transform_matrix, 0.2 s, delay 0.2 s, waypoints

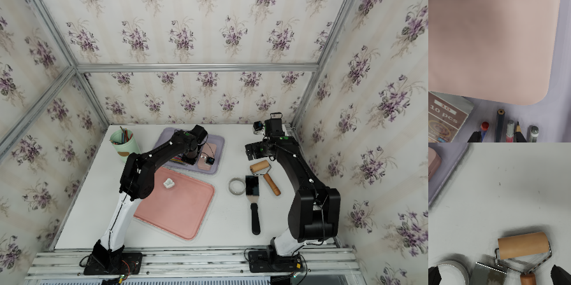R 404 -267 186, 55 14 -82, 25 -97 1, 84. L 465 36 46, 33 4 -94, -89 35 -29, 22. Camera -138 -63 878, 65 -2 -76, -2 -100 1
right matrix: 0.796 0.255 0.550 0.404 0.213 -0.967 0.140 -0.267 0.567 0.006 -0.824 0.186; gripper: 0.084
left matrix: -0.322 -0.888 0.329 0.465 -0.934 0.354 0.042 0.036 -0.154 -0.294 -0.943 0.046; gripper: 0.022

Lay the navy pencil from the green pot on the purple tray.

right matrix: 0.797 0.254 0.549 0.404 0.211 -0.967 0.142 -0.267 0.567 0.003 -0.824 0.186; gripper: 0.085
left matrix: -0.319 -0.881 0.349 0.460 -0.936 0.350 0.027 0.035 -0.146 -0.319 -0.937 0.099
